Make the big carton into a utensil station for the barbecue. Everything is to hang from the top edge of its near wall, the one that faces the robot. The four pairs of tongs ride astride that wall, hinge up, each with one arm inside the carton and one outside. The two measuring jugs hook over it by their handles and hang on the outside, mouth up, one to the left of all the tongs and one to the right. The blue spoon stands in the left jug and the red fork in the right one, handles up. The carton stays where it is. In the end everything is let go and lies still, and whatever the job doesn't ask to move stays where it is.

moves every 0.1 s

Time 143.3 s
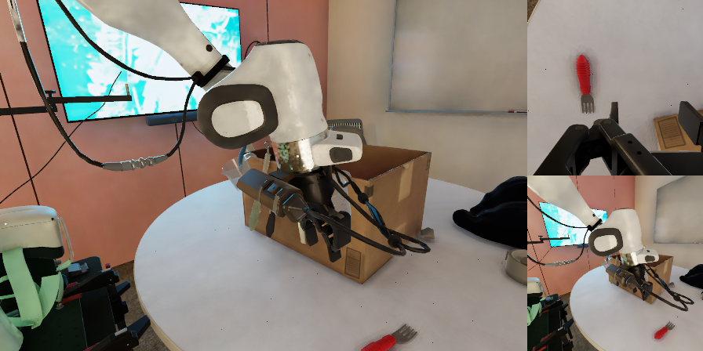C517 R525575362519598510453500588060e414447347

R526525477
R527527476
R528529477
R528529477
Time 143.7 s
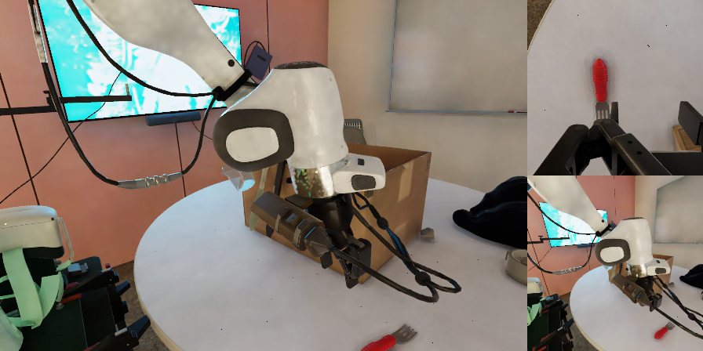C517 R529581356519598511453499588060e421451347

R526527478
R523525481
R520521485
R518517488500499498500
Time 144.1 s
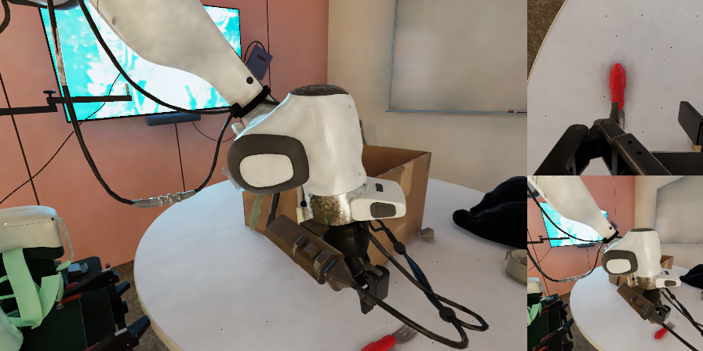C517 R534590350518598511453499588060e428457346

R516514490
R514511491
R512510492
R511509493
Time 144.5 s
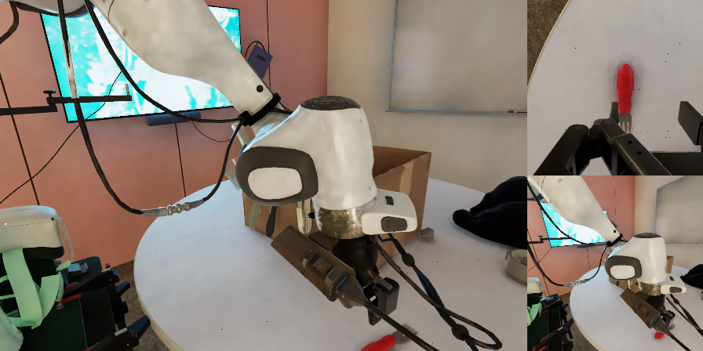C517 R537593348518598512453498588060e431459345

R510509493
R510509492
R509507493
R508504493
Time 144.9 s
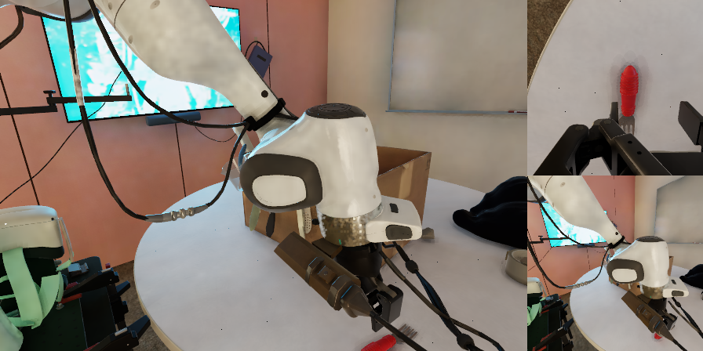C517 R538595347518598512453498588060e433461345

R507502495499500497500
R506501496499500497500
R506500496499500497500
R506500495499500497500
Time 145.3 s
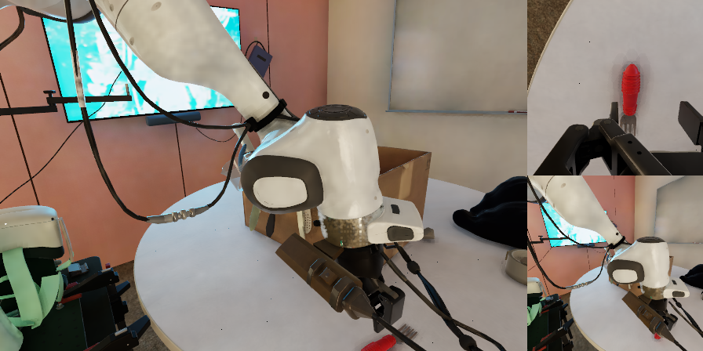C517 R539596347519597512453498588060e434461345

R504501496
R503501497
R501501498
hold
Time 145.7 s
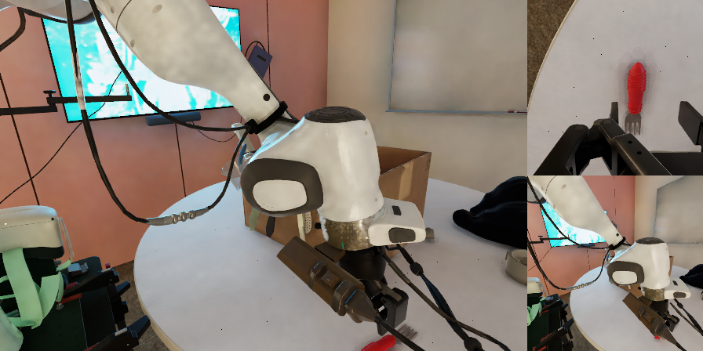C517 R540596346520597511453500588060e434462344

hold
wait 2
R502514501
R505527502
R505529501
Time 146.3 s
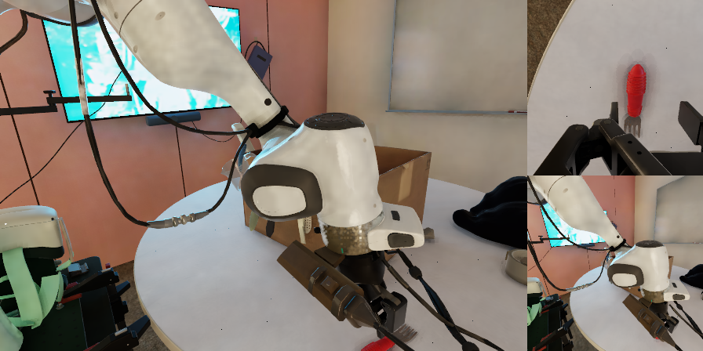C517 R540599347520597512453499588060e435463344

R506532501
R507529500
R507525501
R507521501
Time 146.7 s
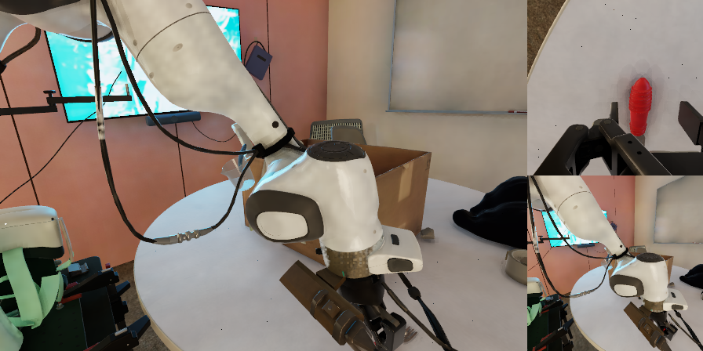C517 R540608347520597511453500588060e440469344

R506513501
R505511501
R504509501
R504509501
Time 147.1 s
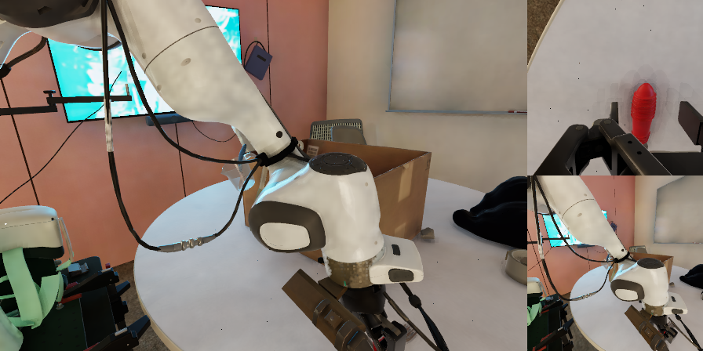C517 R541611347520597511453500588060e442471344

R503510500
R503510500
R503511500
R503508500
